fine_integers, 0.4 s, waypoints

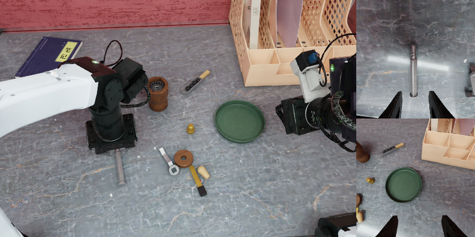R 266 -257 174, 67 18 -72, 25 -97 0, 56. L 242 128 68, 0 2 -100, 18 -98 -2, 36. Camera -117 4 714, 56 -3 -83, -5 -100 0
26646,-25704,17363,-28042,-3622,-11318,5601,24163,12789,6794,-31052,-2854,-22,3632

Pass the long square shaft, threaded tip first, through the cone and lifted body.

26650,-25771,17419,-27992,-3672,-11424,5687,24657,13120,7066,-30958,-2611,-731,3535
